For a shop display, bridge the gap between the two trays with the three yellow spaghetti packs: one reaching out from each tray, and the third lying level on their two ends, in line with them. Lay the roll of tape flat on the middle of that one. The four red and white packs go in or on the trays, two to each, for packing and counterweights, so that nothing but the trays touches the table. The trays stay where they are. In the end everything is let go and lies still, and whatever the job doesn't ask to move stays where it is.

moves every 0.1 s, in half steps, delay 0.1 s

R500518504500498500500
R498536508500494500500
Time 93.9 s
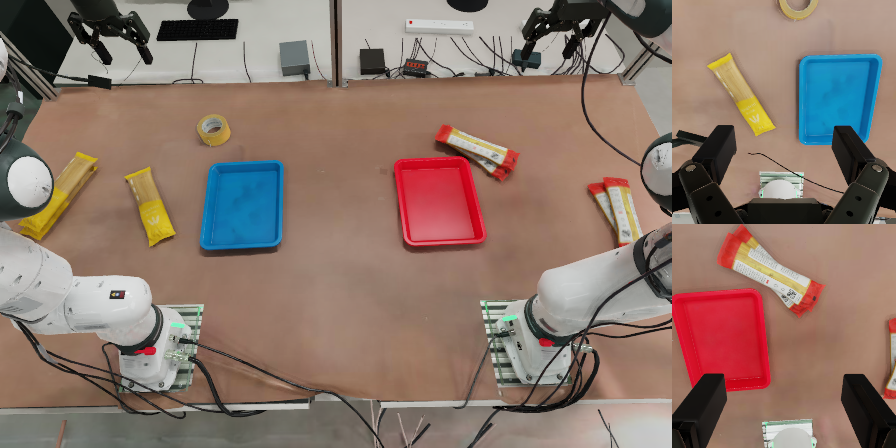C564 R625656436503600499600497497083e632600320 L374652432498600498600502502083e372600316

R497574518500476500500
R495606526500458502500
R493636530500440502500
R493650530500430502500
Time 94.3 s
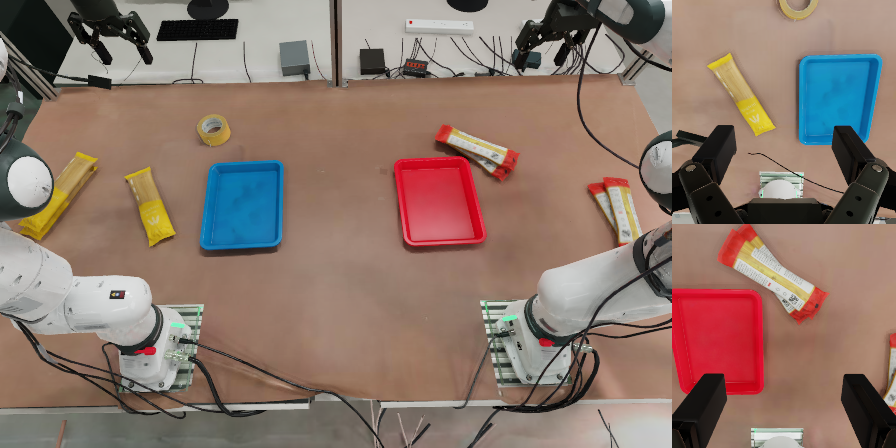C564 R625666439503600499600497509083e632600321 L374652432498600498600502502083e372600316

R493658528500424504500
R493658528500422504500
R493660528500420504500
R493662530500420504500
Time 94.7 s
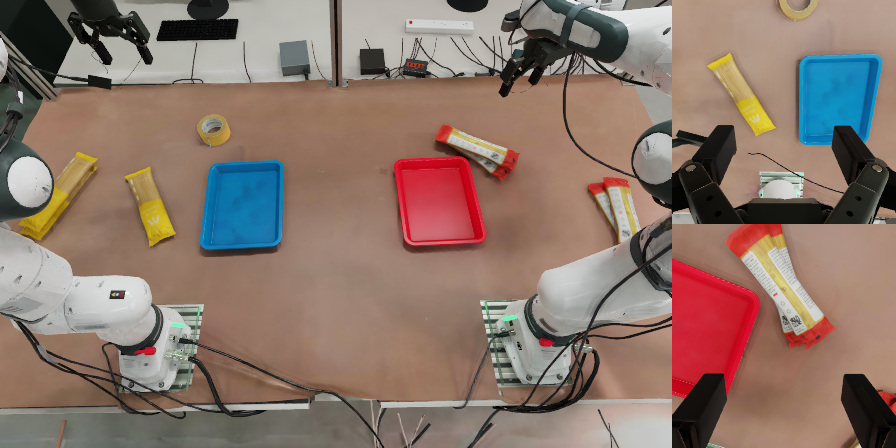C564 R624690444502600499589498546083e632602326 L374652432498600498600502502083e372600316

R493666530500422504500
R493670532500424504500
R495662530500436504500
R495654528500448502500
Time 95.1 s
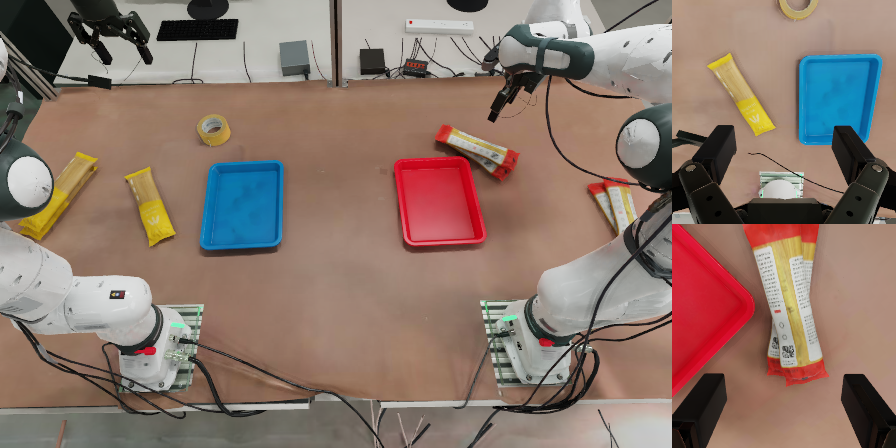C564 R623716448501600499564500577083e632606335 L374652432498600498600502502083e372600316

R495630524500468502500
R497612520502480500500
R499588516502490500500
R501572514502494498500
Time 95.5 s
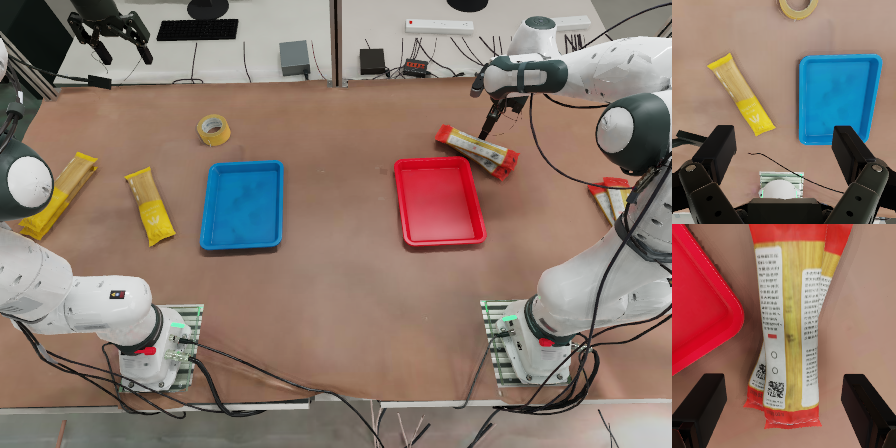C564 R622737451499600498551502586083e632612346 L374652432498600498600502502083e372600316

R504556510502494498500
R504548510502496498500
R504540508
R506534508
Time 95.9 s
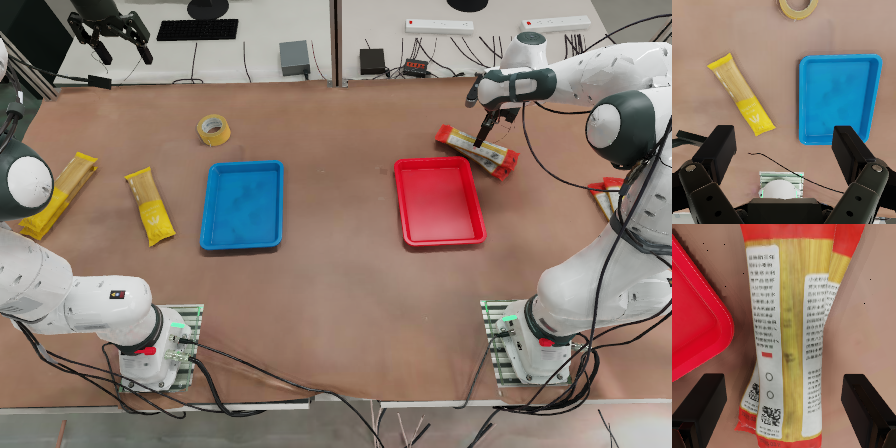C564 R621747451499600498550502586083e632615351 L374652432498600498600502502083e372600316

R506528508
R506524508
R506520508
R508516508
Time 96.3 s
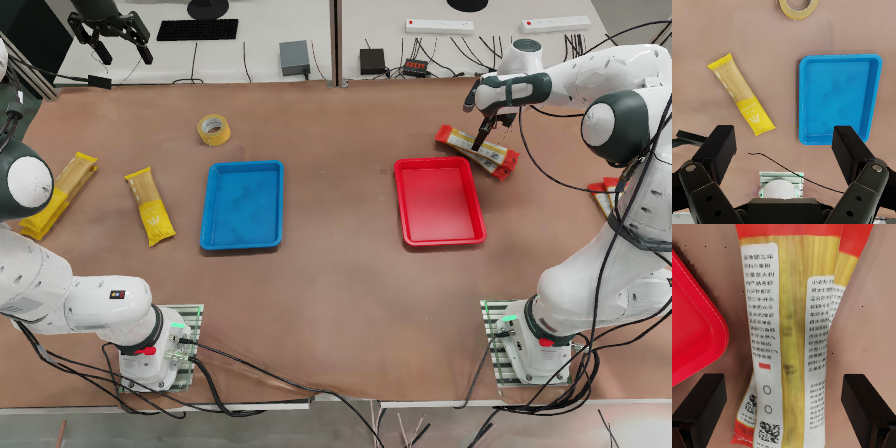C564 R621752451499600498550503587083e632617353 L374652432498600498600502502083e372600316

R508510508
R508504508
R508500508
R506498508
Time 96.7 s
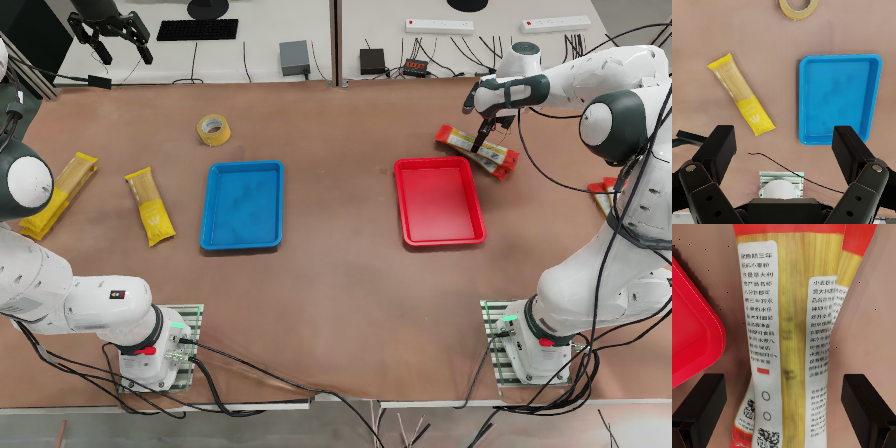C564 R621753451499600498550502587083e632618354 L374652432498600498600502502083e372600316

R504500506
hold
hold
hold
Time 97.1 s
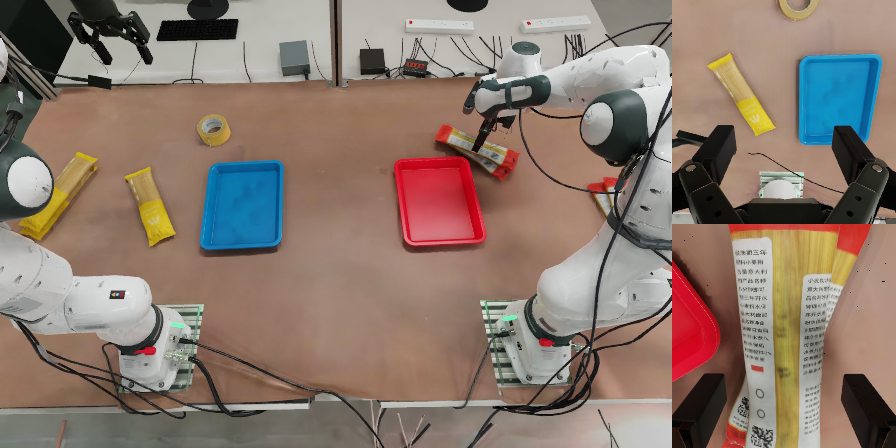C564 R622753452500600499549501587083e632618354 L374652432498600498600502502083e372600316

hold
hold
R500512500
R500522500
R500530500
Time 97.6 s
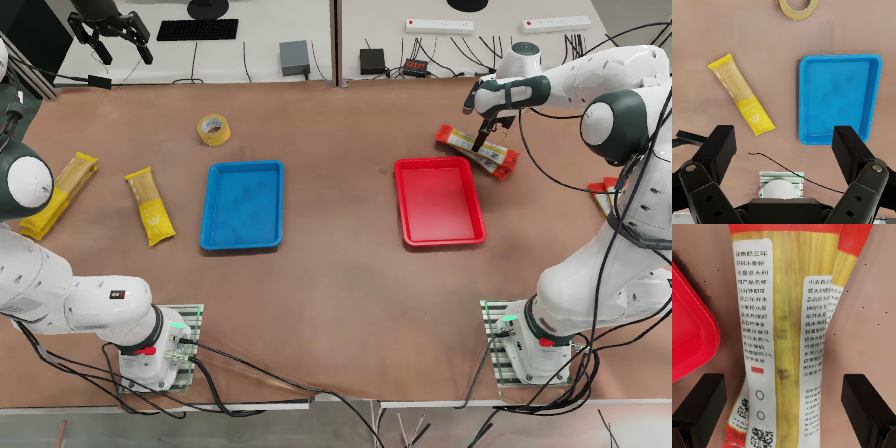C564 R622754452500600499548501587083e632618354 L374652432498600498600502502083e372600316

R500532500
R502530500
R502520500
R502516502
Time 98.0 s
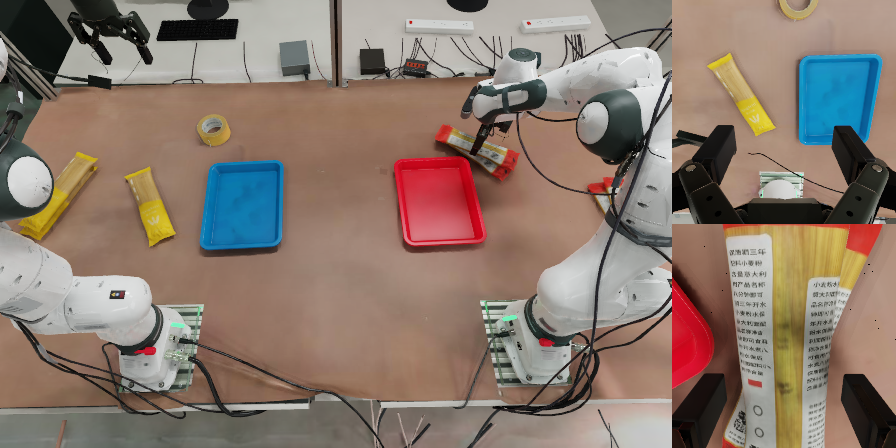C564 R622759452500600499548501587083e632620356 L374652432498600498600502502083e372600316

R502514502
R502514502
R502516502
R502512502
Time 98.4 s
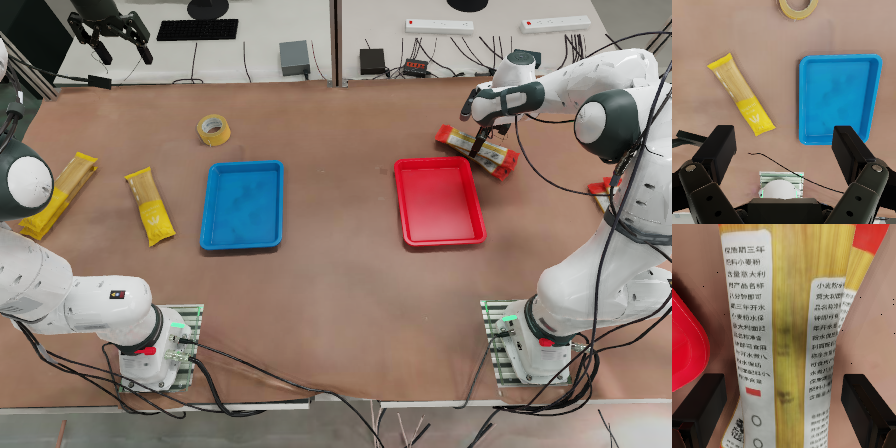C564 R622761452500600499548501587083e632621357 L374652432498600498600502502083e372600316

R502506502
R502502502
R502498504
R502498504
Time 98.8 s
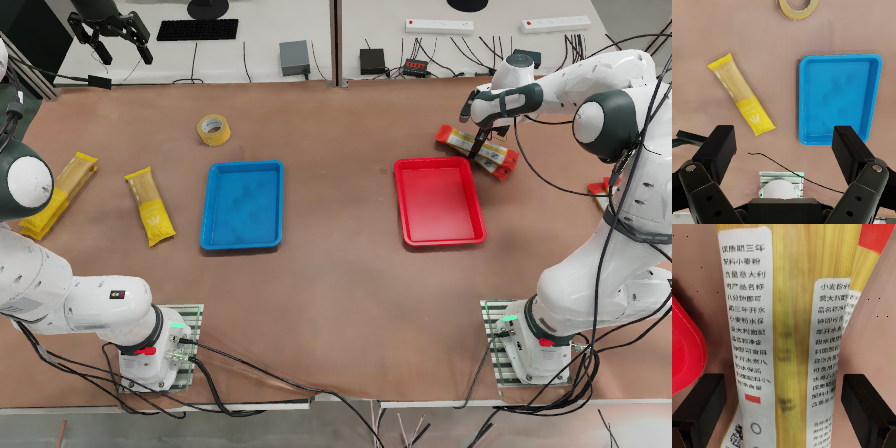C564 R621762452500600499548501587083e632622358 L374652432498600498600502502083e372600316

R502498504
R502498504
hold
hold
hold
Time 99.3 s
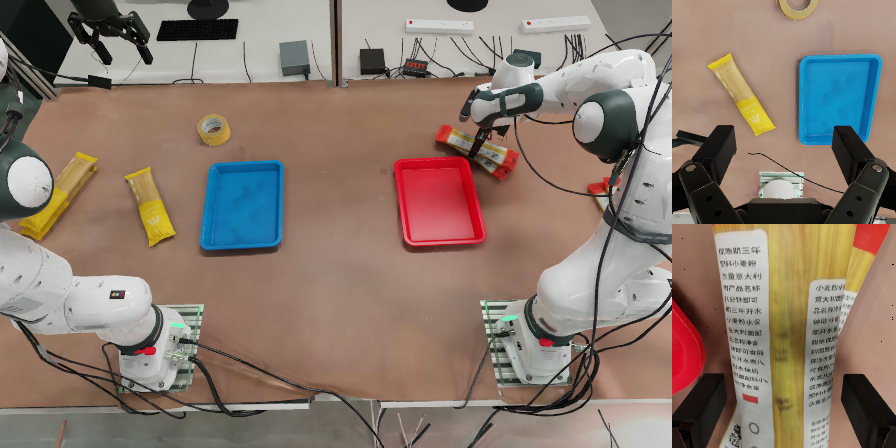C564 R622762452500600499549501587083e632622358 L374652432498600498600502502083e372600316

hold
hold
R502500498500500500460
R502500498500500500460
R502500498500500500460
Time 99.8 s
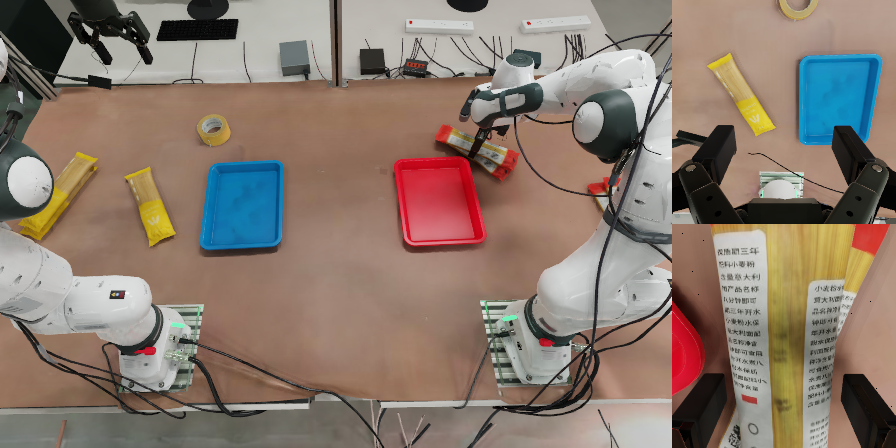C564 R622762453500600499549501587076e632622358 L374652432498600498600502502083e372600316

R502500498500500500460
R502502498500500500460
R502502496500500500460
R502502496500500500460
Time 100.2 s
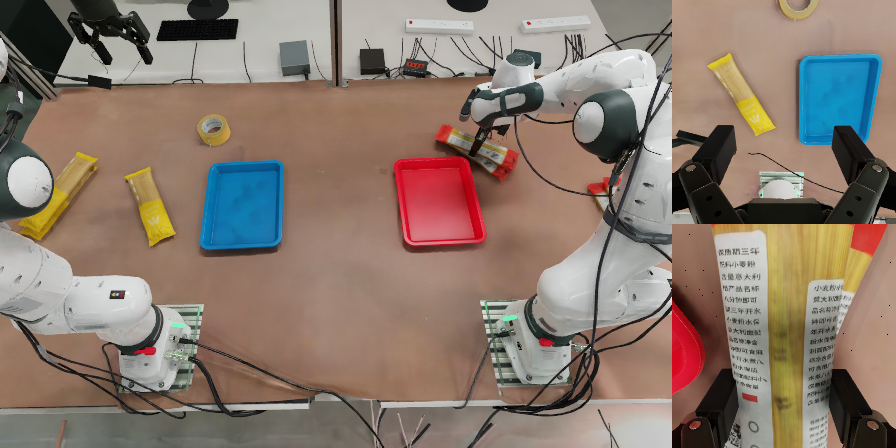C564 R622762453500600499549501587062e632622358 L374652432498600498600502502083e372600316

R502502496
R502502496
R502502496
R502502496
R502486496
R502468496
R472442487
R445416476500504500490
R398412456500516500490
R356412440500528500490
R329428425502538500490
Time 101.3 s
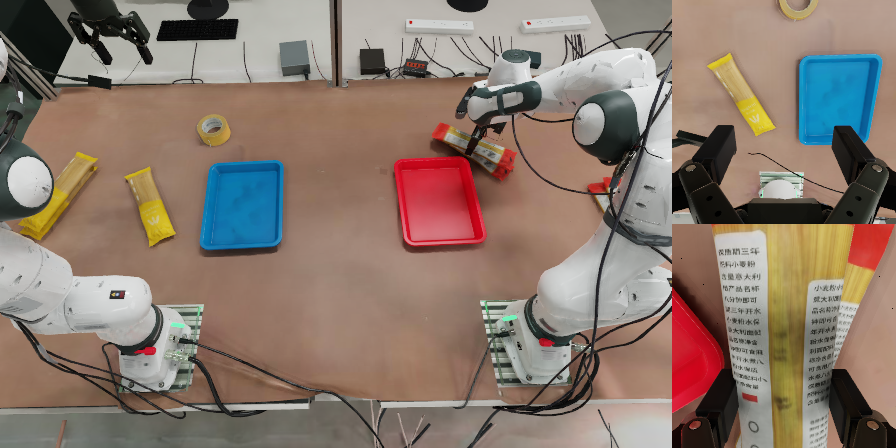C564 R615758451500600499553501585062e630620356 L374652432498600498600502502083e372600316

R321444417500544500490
R327456415500548500490
R337462419500548502490
R343464426502550502490
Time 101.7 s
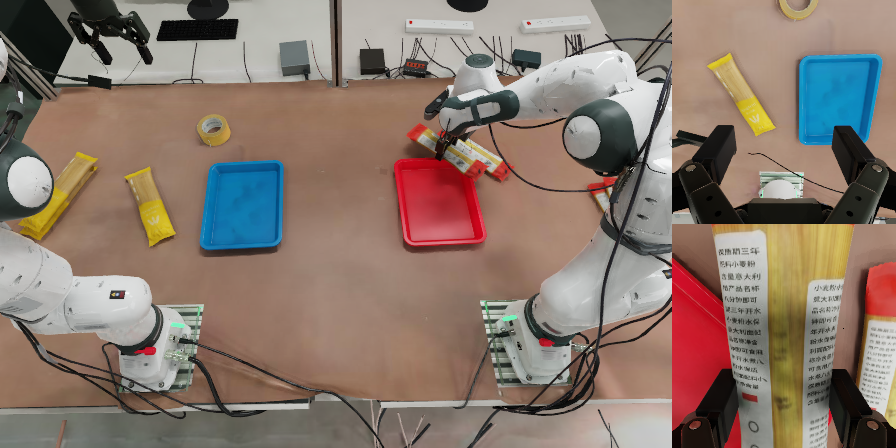C564 R588754441500600499571501571062e621617350 L374652432498600498600502502083e372600316

R345462430502550502490
R341460430502550502490
R339460432502550502490
R335460433502550502490
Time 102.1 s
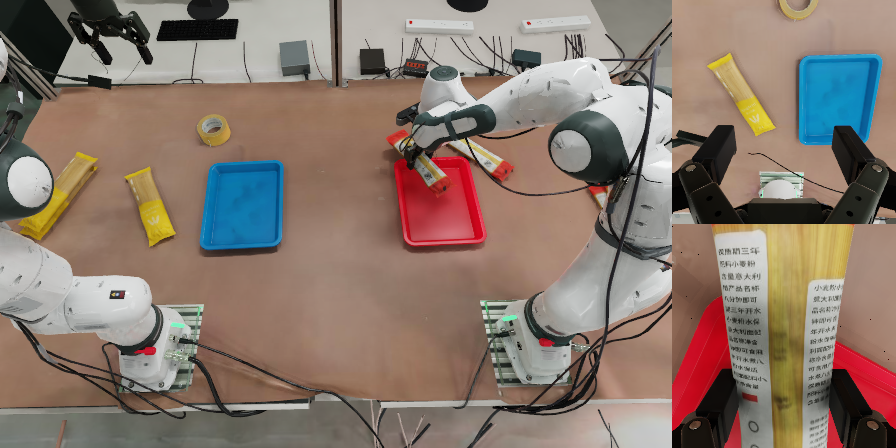C564 R565755431500600499587500550062e612616347 L374652432498600498600502502083e372600316

R332462437502550502490
R330464443500550502490
R328468447500550502490
R326474451500548502490
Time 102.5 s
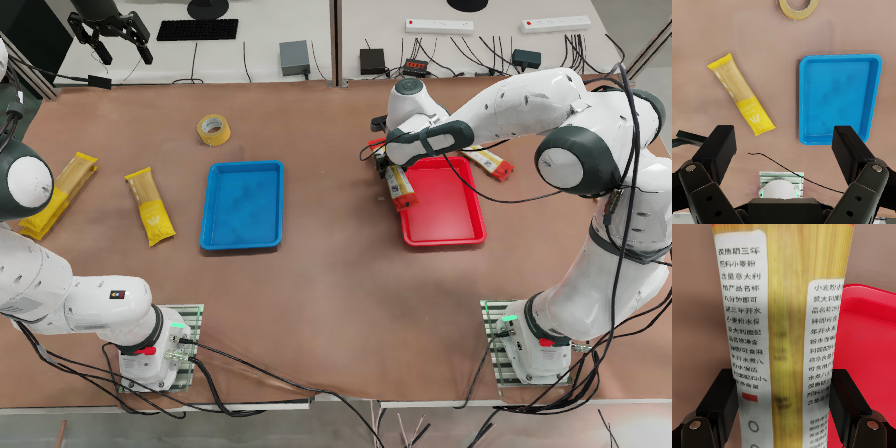C564 R541753419500600500597500525062e604617344 L374652432498600498600502502083e372600316

R326478453498544502490
R338488458498532502490
R351496462498522502490
R377510473498512502490
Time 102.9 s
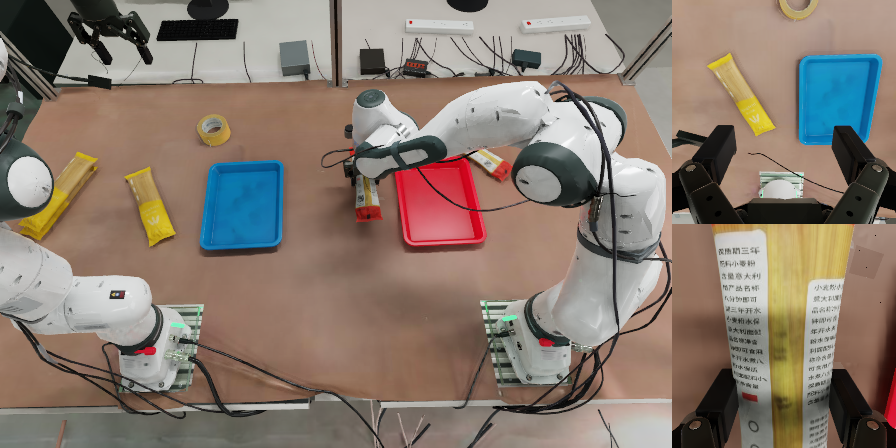C564 R518753410500600500600500505062e594622342 L374652432498600498600502502083e372600316

R397520480498506502490
R422526491
R440528498
R456524502
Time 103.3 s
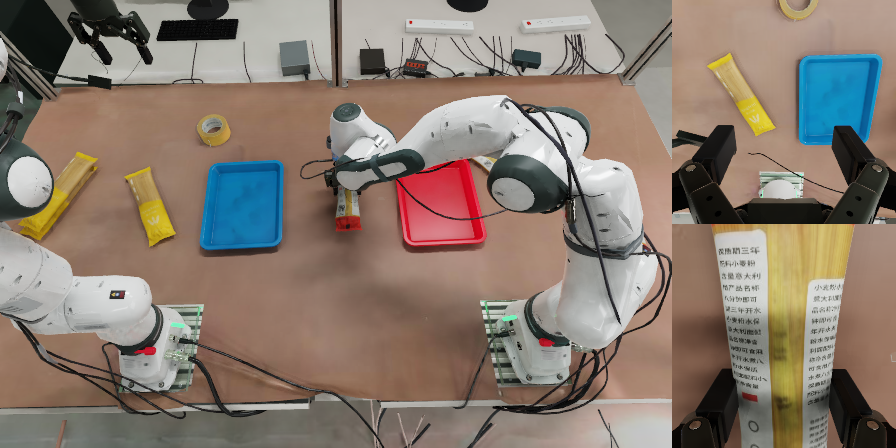C564 R506760405500600499600500502062e587629344 L374652432498600498600502502083e372600316

R464518507
R470510509
R472504509
R474498509
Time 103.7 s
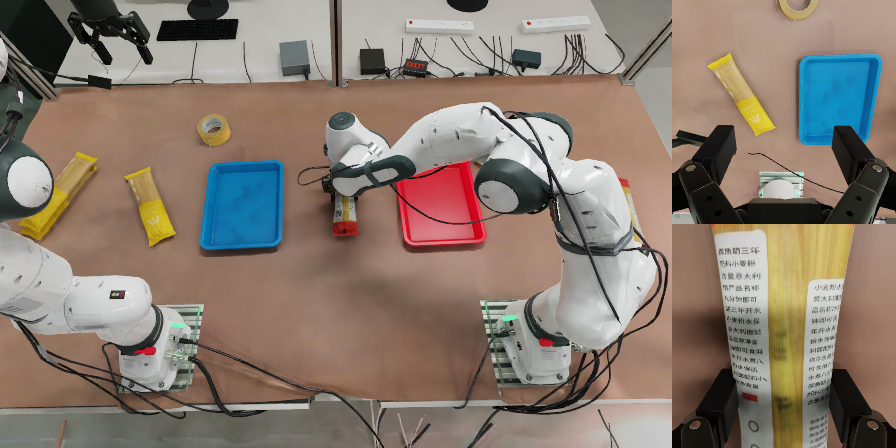C564 R504768405501600498600499501062e584634346 L374652432498600498600502502083e372600316

R474494509
R476496507
R478500507
R478500507
R478500507
R478500507
R478500505
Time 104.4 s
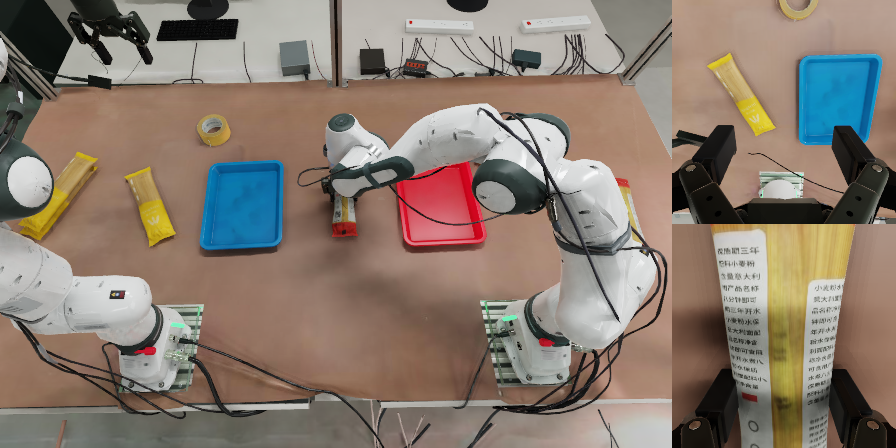C564 R503769405501600498600499501062e583635346 L374652432498600498600502502083e372600316

R480500505
R484500501
R490500500
R496500498
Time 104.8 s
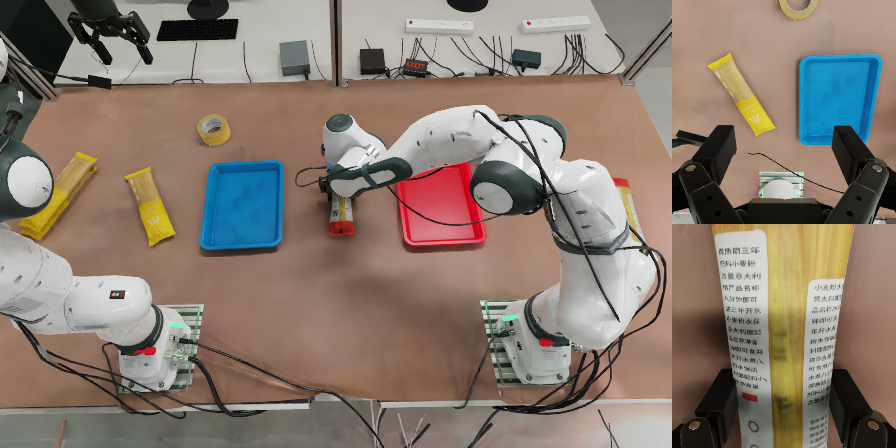C564 R501769406500600500600500501063e582636346 L374652432498600498600502502083e372600316

hold
R502498496
R502500496
R502498496
R502498496
R502500496
R502500496
R502498496
R502498496
R502498496
R502498496
R502500496
R502500496
R502498496
R502498496
R502500496
R502500496
R504500498
R504500498
R504500498
R504500500500500500520
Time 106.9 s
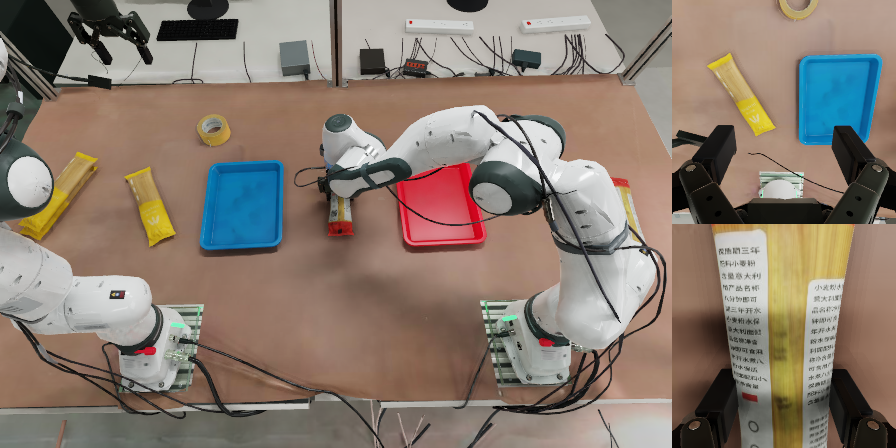C564 R500769406499600500600501501063e582637346 L374652432498600498600502502083e372600316

R504500500500500500520
R504500500500500500520
R504498500500500500516
R502496504502500500505
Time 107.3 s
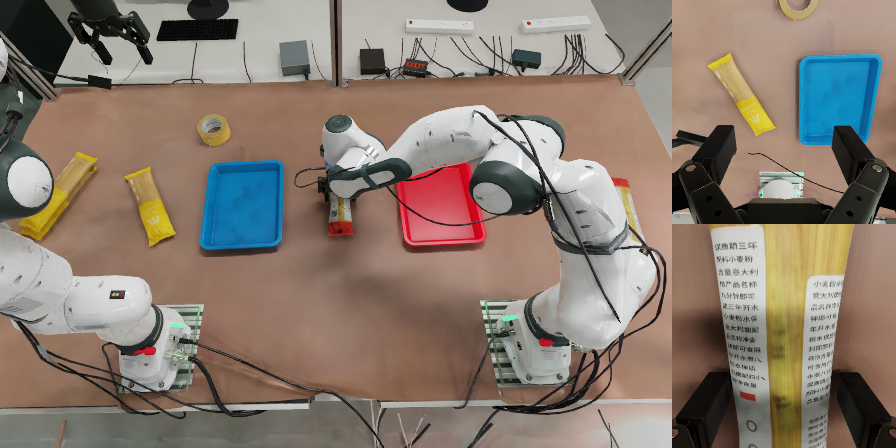C564 R501769405500600499600500501080e582637346 L374652432498600498600502502083e372600316

R500494506
R500494506
R500494504
R500494504
R500494504
R500494504
R500496504
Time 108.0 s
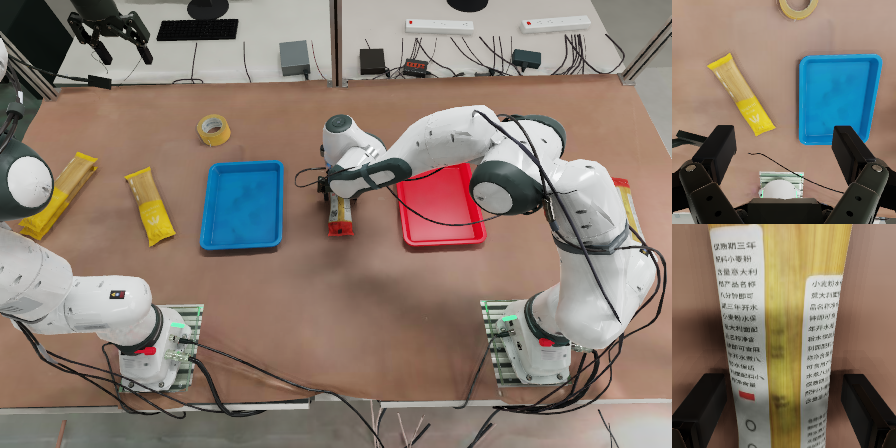C564 R501769405500600499600500501082e582636346 L374652432498600498600502502083e372600316

R502484502 L514510497
R502472502 L530520493
R512438502 L569544487
R522410505 L601562480
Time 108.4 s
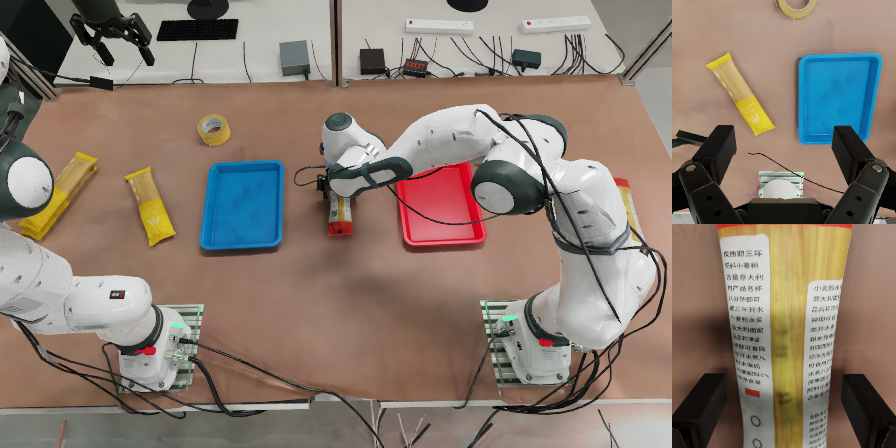C564 R500767406499600500600501501082e583635346 L375653432498600498600502501083e373600316

R569408517498494498500 L631582469
R611418528496488496500 L646590458
R647450538496478498500 L648594452
R664476543496470498500 L646594450
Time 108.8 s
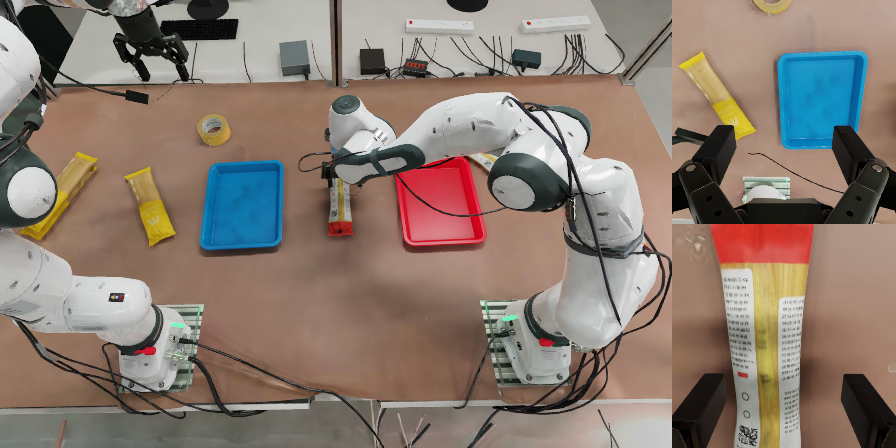C564 R507754411499600502600501503082e589627344 L394666431498600497600502501083e375600315

R665494541496464500500 L642594450
R657502538496462500500 L640594452
R649502536496460502500 L638594455504498496500
R643500538498460502500 L640596458
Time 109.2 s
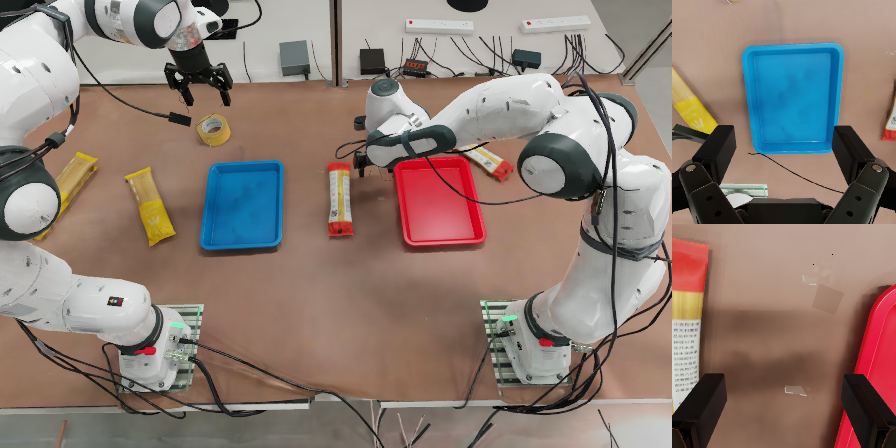C564 R533752420501600500598499518082e600620345 L417681425497600498600503500083e379600313

R641496540498458504500 L640598464
R640496542498460504500 L643602466
R640494544498460502500 L643606472
R640496546500460502500 L641610476
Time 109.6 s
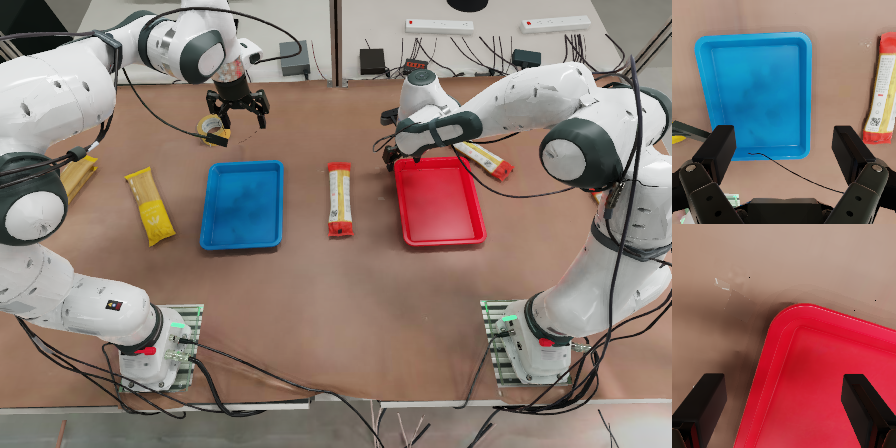C564 R556753428501600500593499536082e610617346 L438695418499600499600501501083e382601315

R638496546500460504500 L637612479
R638496548500460504500 L635612481
R638496550500460502500 L635612483
R636496549500460502500 L637612485
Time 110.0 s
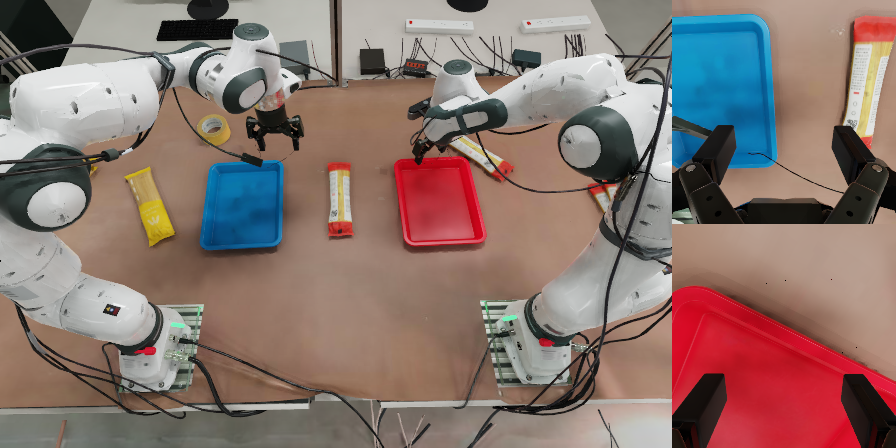C564 R579752436501600500585499552082e618615348 L459712412500600498600500501083e388605324

R630498549500462502500 L639612489
R624498549500462502500 L638616491502500500500
R610500546500470502500 L630614495
R596502546500476502500 L620612499
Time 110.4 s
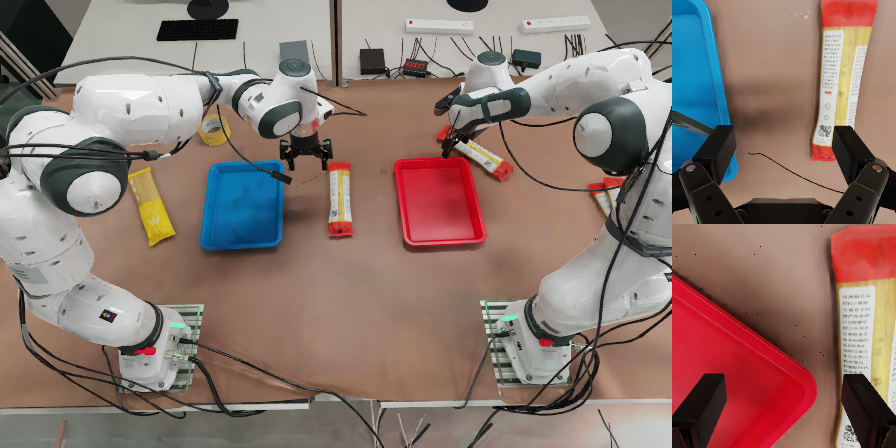C564 R601752443501600499576500566082e625615349 L478730407500600498600500501083e397613334

R576504545500484502500 L600600504
R564510545500488502500 L584588509
R550516542500492502500 L563574515
R544524542500494502500 L551564516
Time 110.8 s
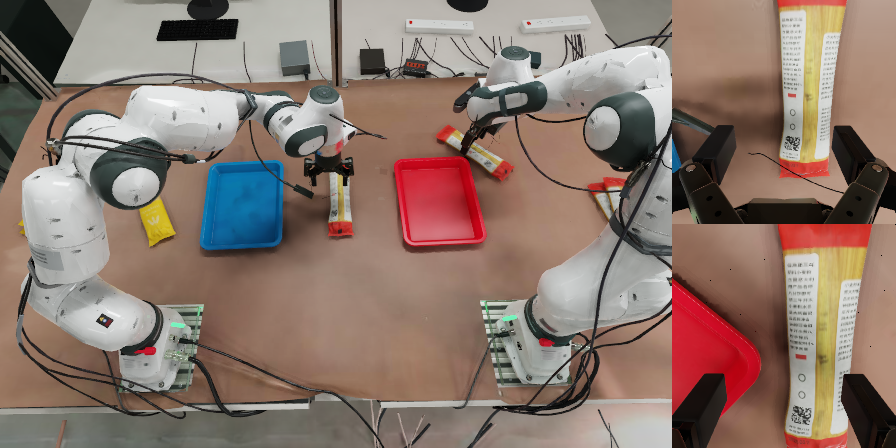C564 R615752447501600500571500570082e630615350 L493746404500600497600500500083e406623342

R534530539498494502500 L539552518
R528534539498494502500 L531546517506498500500
R519538535500494502500 L523540517506498500500
R513538533 L517536515506498500500
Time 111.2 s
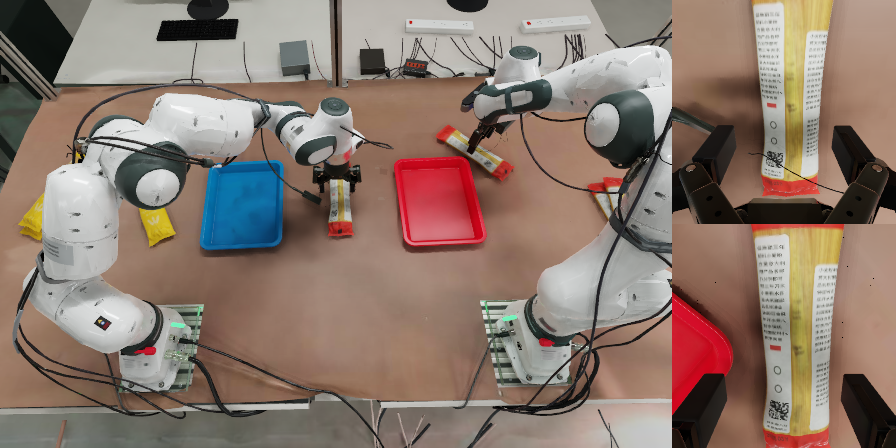C564 R621754449501600499571500570082e632617352 L498754404500600497600500501083e410629345

R507536528 L511530514506500502500
R503534526 L509524514506500502500
R501530526 L509520514506500502500
R501528526 L509518514506498502500
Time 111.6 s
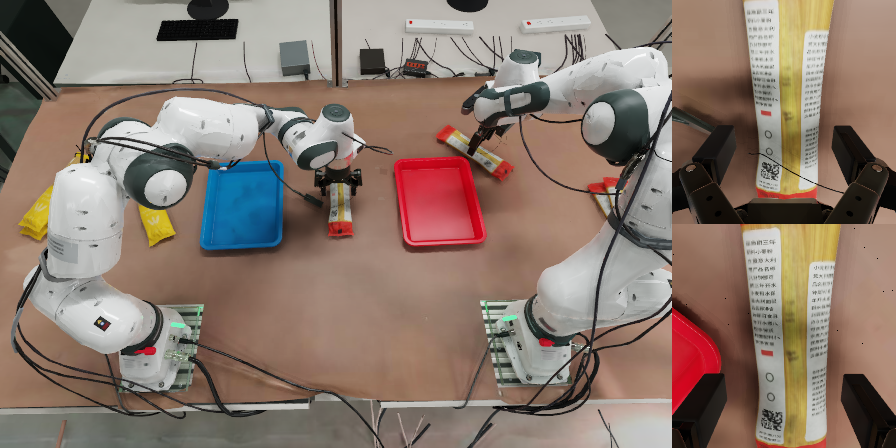C564 R622757449500600500571500570082e632618354 L499759404501600497600499501083e412632347

R501522526 L509512514506498502500
R501518526 L507508514506498502500
R503514524 L507502514506500502500
R503512524 L507500516506500502500
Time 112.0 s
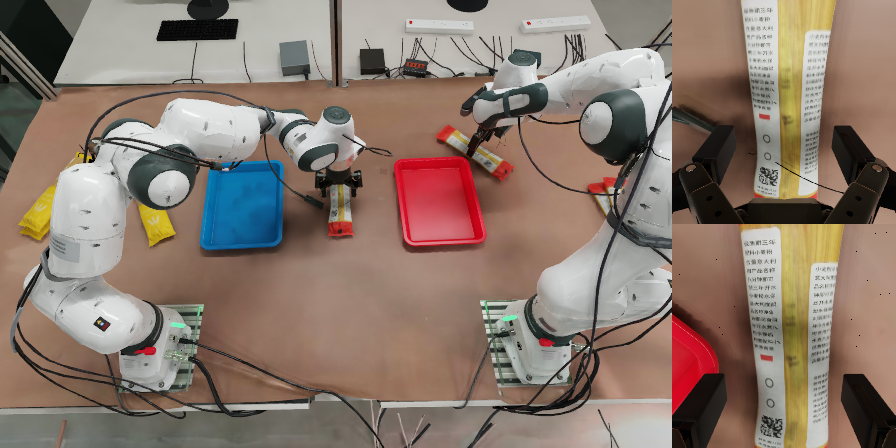C564 R622759450500600500571500570082e633619355 L499761404500600497600500501083e412633347

R501512522 L507500514506500502500
R501510514 L507500514
R500508508 L506502510
L506502506
